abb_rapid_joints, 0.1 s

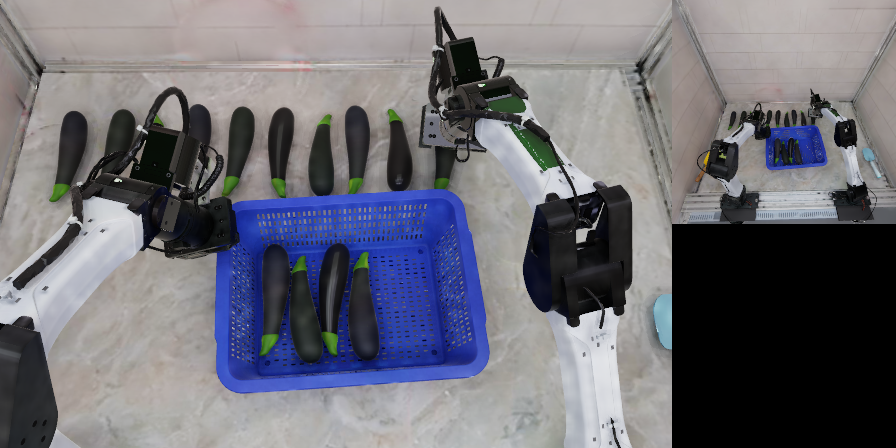R joints 14 143 125 -48 7 19, 568 -185 47, 42 -3 -91, 11 99 1, 61. L joints -14 98 68 -41 16 -23, 356 164 98, 23 -35 -91, -5 93 -37, 13. Camera 0 7 883, 43 0 -90, -1 -100 0
T_ROB_R: MoveAbsJ [13.7,143.1,124.9,-47.8,7.5,18.6], vmax, fine, tool0;
T_ROB_R: g_MoveTo 61.3;
T_ROB_L: MoveAbsJ [-14.0,98.2,68.5,-41.0,16.2,-23.5], vmax, fine, tool0;
T_ROB_L: g_MoveTo 13.1;

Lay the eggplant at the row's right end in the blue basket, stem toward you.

T_ROB_R: MoveAbsJ [13.7,145.3,124.0,-45.7,7.6,18.6], vmax, fine, tool0;
T_ROB_R: g_MoveTo 56.0;
T_ROB_L: g_MoveTo 6.9;
